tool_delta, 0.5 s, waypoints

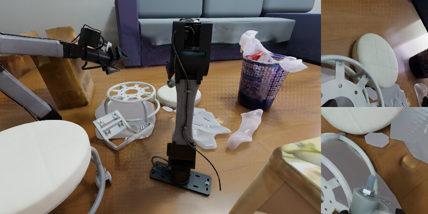R 65 279 731, -21 92 32, 67 38 -64, 48. L -191 224 822, 64 39 66, 67 -70 -25, 87. Camera 488, 0 50 86, 100 0 0

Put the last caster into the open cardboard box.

R498448498509494538477 L432547480475487487499
